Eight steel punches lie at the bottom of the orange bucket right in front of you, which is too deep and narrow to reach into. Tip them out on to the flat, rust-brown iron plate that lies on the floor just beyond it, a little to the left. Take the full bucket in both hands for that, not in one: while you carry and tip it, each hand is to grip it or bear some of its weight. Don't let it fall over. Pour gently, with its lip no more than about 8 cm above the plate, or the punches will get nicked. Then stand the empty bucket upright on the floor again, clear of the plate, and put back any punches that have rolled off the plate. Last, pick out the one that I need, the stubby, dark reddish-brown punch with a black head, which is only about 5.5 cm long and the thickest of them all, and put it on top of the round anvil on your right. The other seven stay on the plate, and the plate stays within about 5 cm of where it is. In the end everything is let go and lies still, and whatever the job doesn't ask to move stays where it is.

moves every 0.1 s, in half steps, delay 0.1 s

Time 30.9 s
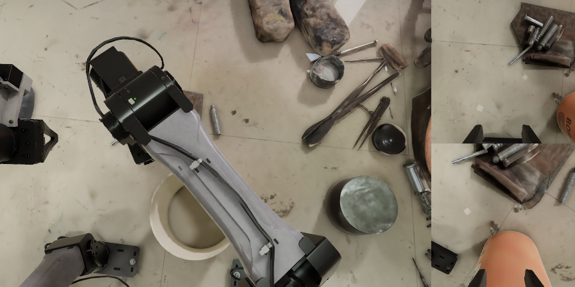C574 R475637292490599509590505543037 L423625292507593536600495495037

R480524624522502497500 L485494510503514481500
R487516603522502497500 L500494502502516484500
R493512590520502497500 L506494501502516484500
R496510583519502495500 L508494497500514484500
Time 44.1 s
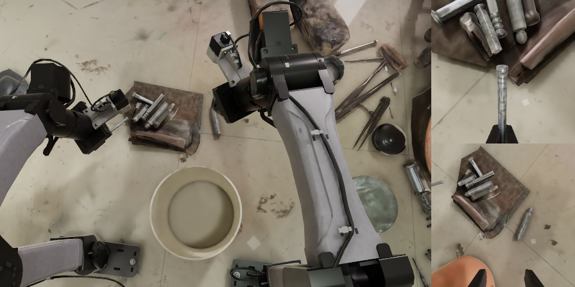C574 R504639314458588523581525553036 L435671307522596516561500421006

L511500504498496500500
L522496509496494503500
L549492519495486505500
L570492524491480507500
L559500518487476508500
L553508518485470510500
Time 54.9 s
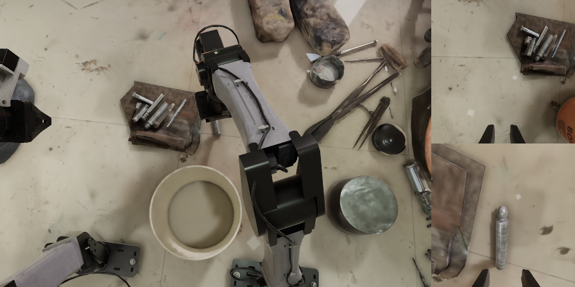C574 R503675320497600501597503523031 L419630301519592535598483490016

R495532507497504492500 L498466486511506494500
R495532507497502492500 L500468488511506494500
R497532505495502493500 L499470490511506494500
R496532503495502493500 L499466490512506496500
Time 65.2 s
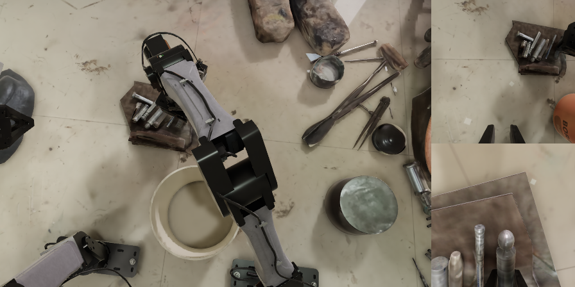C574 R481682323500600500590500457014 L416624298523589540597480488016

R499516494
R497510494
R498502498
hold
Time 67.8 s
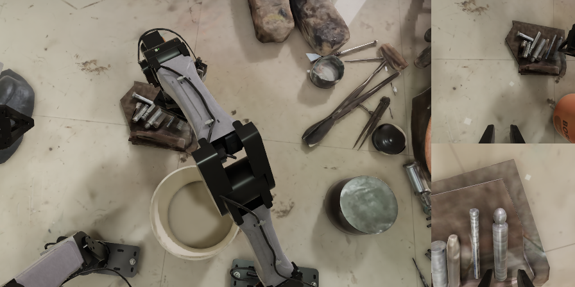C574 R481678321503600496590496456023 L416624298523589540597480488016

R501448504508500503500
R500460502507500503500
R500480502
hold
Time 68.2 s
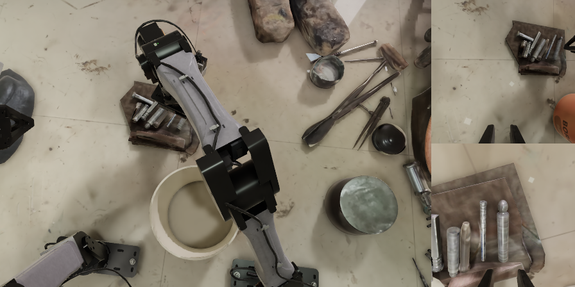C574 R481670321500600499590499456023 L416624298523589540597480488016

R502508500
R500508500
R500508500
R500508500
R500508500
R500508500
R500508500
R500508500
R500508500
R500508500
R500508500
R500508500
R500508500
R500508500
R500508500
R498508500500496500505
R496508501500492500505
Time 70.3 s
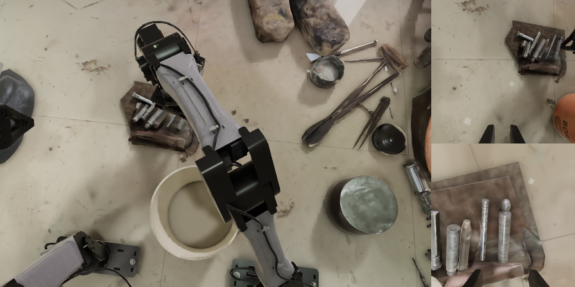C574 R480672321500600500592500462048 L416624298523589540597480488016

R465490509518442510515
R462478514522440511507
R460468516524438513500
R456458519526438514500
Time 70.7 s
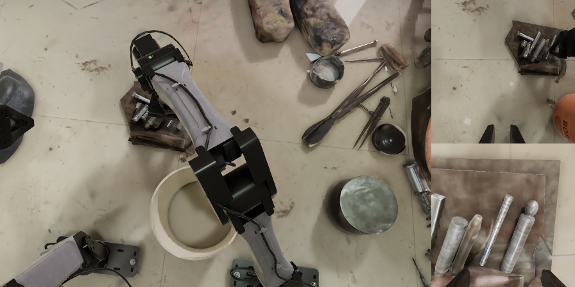C574 R477677320499600501599501485067 L416624298523589540597480488016

R454454519527436516500
R454454519527436516500
R454458517525436517500
R452458515525436517500
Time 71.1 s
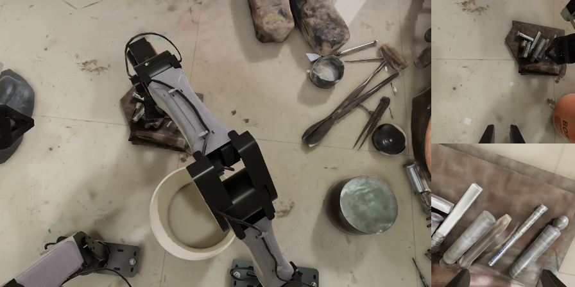C574 R473677321495600507599504513067 L416624298523589540597480488016

R449458514525436519500
R449456514525436519500
R447454514525436519500
R446452516525436519500
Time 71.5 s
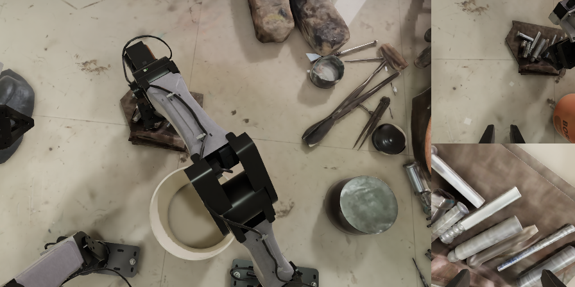C574 R469678321489599510592506540067 L416624298523589540597480488016

R445452514525436521500
R445454512525434521500
R447456510525434519500
R445452510525434521500
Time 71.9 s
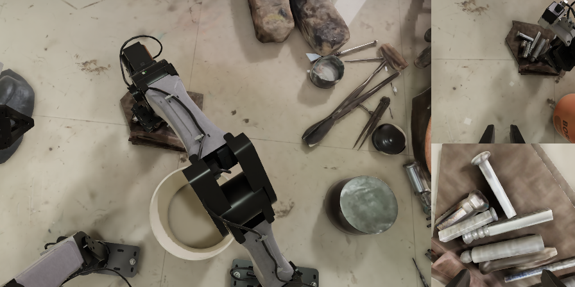C574 R464678322482598512577507563067 L416624298523589540597480488016

R443452510525434521500
R443456509523434521500
R443462510523438519500
R443468510521444519500
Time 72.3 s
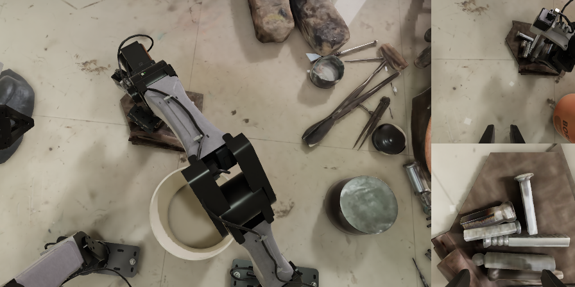C574 R460677322475596511556505582067 L416624298523589540597480488016

R449470514519456517500
R454478515516468516500
R456484517512476514500
R456490517512480514500
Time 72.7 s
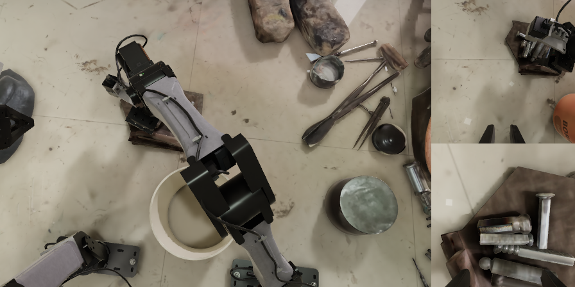C574 R457677322470595511541503591067 L416624298523589540597480488016

R458494516510482513500
R460500516508484513500
R462502516506486513500
R464496515506488513500
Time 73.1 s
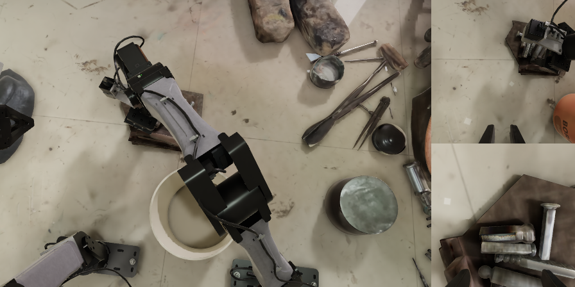C574 R455679322469594511537502593067 L416624298523589540597480488016

R466488515508490513500
R468480515508492513500
R468480515508492513500
R470480513508492511500
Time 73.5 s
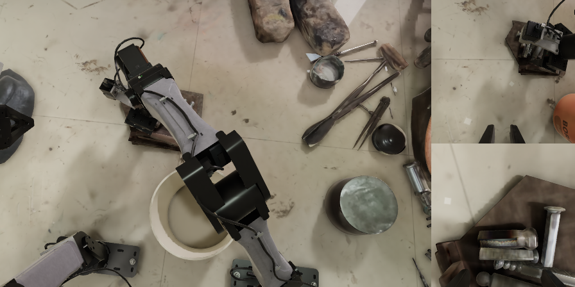C574 R455680322469594510536502593067 L416624298523589540597480488016

R470480513508492511500
R473484512506492511500
R483490509503494508500
R492498503
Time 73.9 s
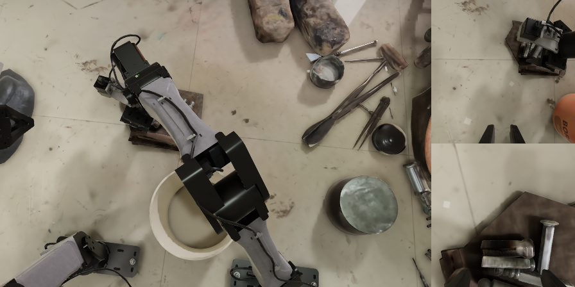C574 R451677324464593512533500594067 L416624298523589540597480488016

hold
R502504500
hold
hold
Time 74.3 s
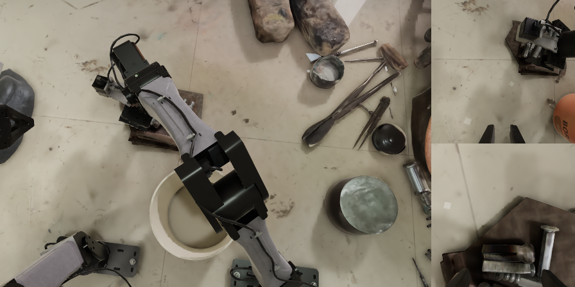C574 R451678324463592512532501595067 L416624298523589540597480488016

hold
R502502502
R500504502
R496510503
R495514505
R491516505
R491516505
R488514504
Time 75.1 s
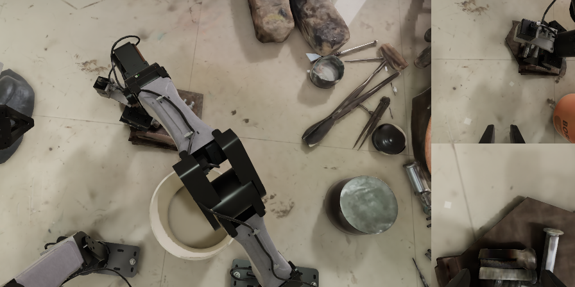C574 R450680324463592511532501595067 L416624298523589540597480488016

R488512504
R486512504
R488508504
R490506501
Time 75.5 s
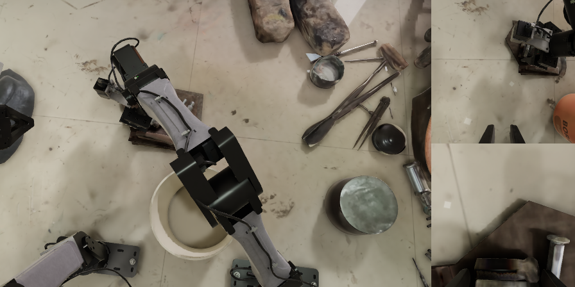C574 R449683325463592511532501595067 L416624298523589540597480488016

R492504501
R494502501
R494500501
hold
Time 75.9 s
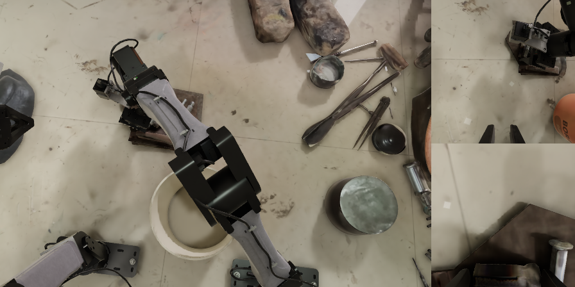C574 R448684325463592511531501595067 L416624298523589540597480488016

hold
hold
hold
hold
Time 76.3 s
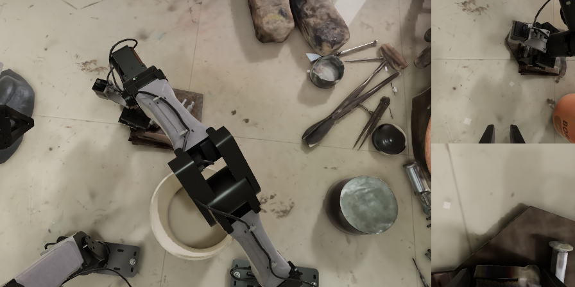C574 R448683325463592511531501595067 L416624298523589540597480488016

hold
hold
hold
R502502502502502498495
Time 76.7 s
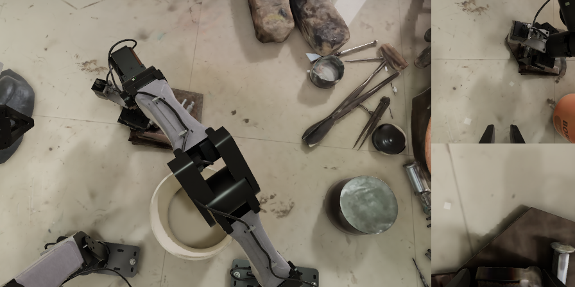C574 R448683325463592511532501595067 L416624298523589540597480488016

R502502502502502498495
R504502501502502498490
R504502501502500498490
R504502499500500498490
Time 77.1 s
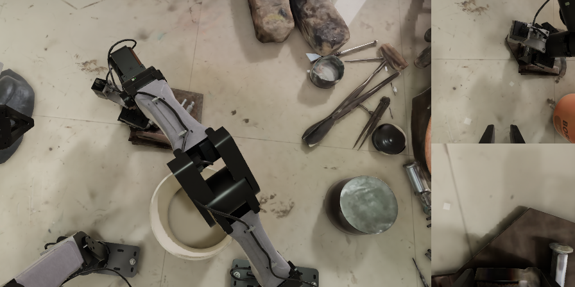C574 R447683325463592512533501595057 L416624298523589540597480488016

R504502497500500500490
R504502497500500500495
R504502497500500500495
R502500498500500500495
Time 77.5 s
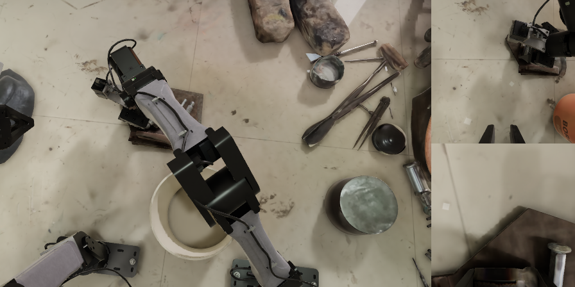C574 R448683325463592513533500595054 L416624298523589540597480488016

R502498498500500500505
R498494498
R494488501
R492474501
R490462501
R494440499
R501428496
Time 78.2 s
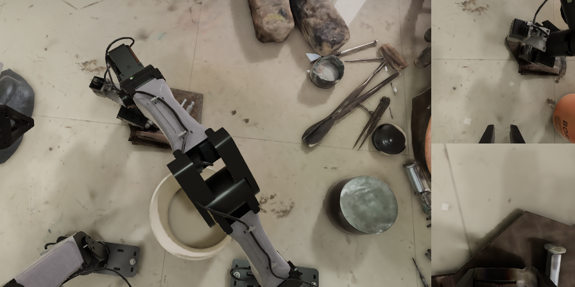C574 R447681326463592513533499595054 L416624298523589540597480488016

R510422488
R514414486
R514414488
R513410492
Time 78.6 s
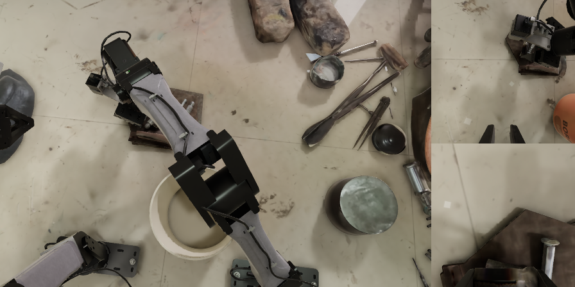C574 R447677325465593511532501595054 L416624298523589540597480488016

R510414497505500503500
R506418501507500505500
R503422504507500507500
R505428503507500507500
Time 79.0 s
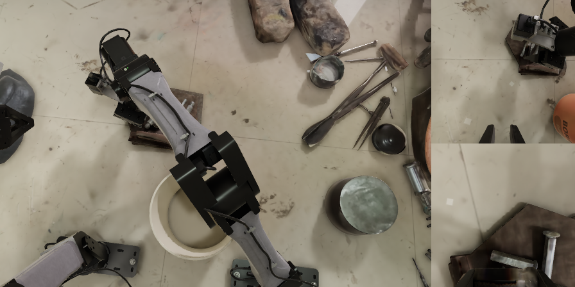C574 R448675324466594509532503595054 L416624298523589540597480488016

R503428504507500507500
R501428504507500507500
R499434504509500507500
R498452502507500507500
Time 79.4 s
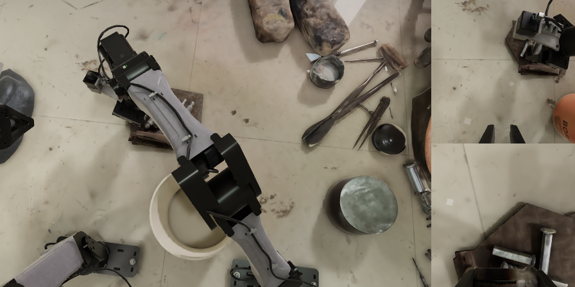C574 R448671324465593510532502595054 L416624298523589540597480488016

R500480500
R502506498
R501520496
R499520496
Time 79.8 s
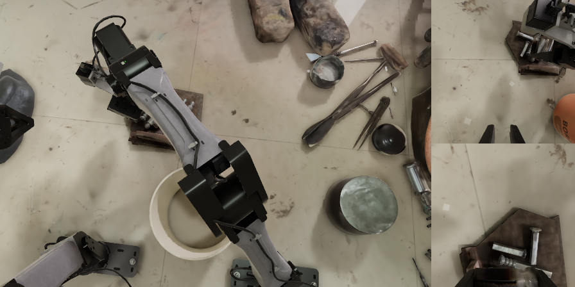C574 R448664324463592514532499595054 L416624298523589540597480488016

R500520498
R500518498
R500518498
R500518498
R500518498
R500518498
R500518498
R500518498
R500514498
R500508500
hold
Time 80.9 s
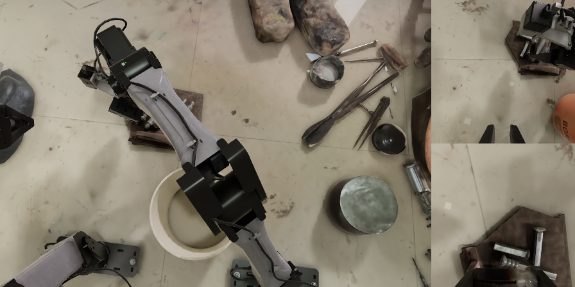C574 R448666323463592512532501595054 L416624298523589540597480488016

hold
R498496502
R499496504
R510494499500502500500
R519492493500504498500
R546484483497508496500
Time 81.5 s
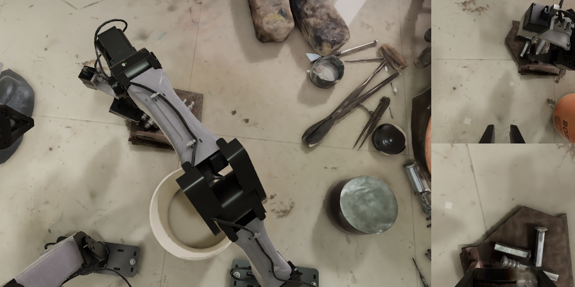C574 R449667323464593511532501595054 L416624298523589540597480488016

R567464478500512498500
R560442485504512501500
R561416491511514504500
R561412491513516504500
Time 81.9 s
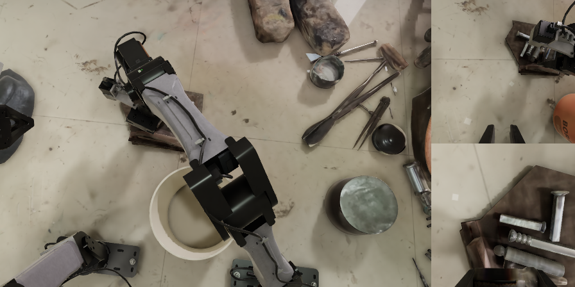C574 R458672318469595506536507593054 L416624298523589540597480488016

R575424477508516499500
R556438486508514499500
R563444487508514497500
R572448481505514495500
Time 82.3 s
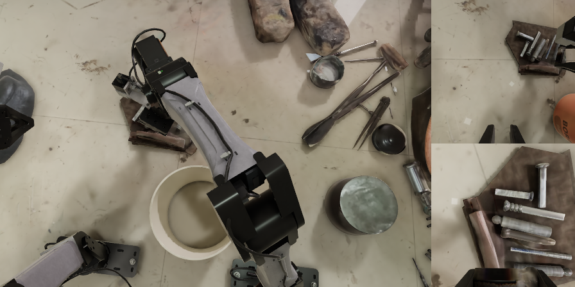C574 R467665315468594508542506590054 L416624298523589540597480488016

R589446475503516493500
R571446485505514495500
R572446481505514493500
R578452470502512490500
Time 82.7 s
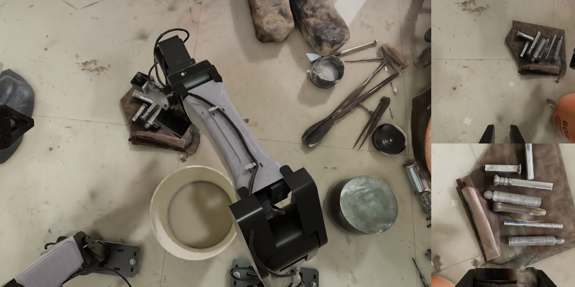C574 R477662313469595510549507587054 L416624298523589540597480488016

R593454462498514488500
R579456472501512490500
R578456470501512490500
R581462462500510488500
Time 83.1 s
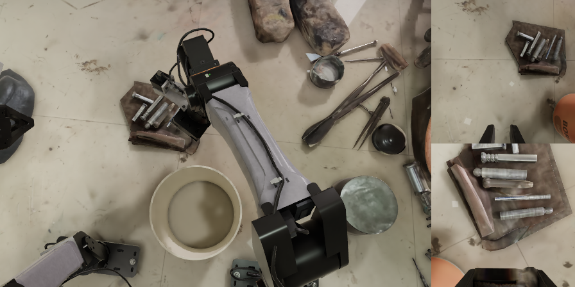C574 R487659311472595511555507583054 L416624298523589540597480488016

R594462452498510486500
R577464462500508488500
R577464460500506488500
R578468454498506488500
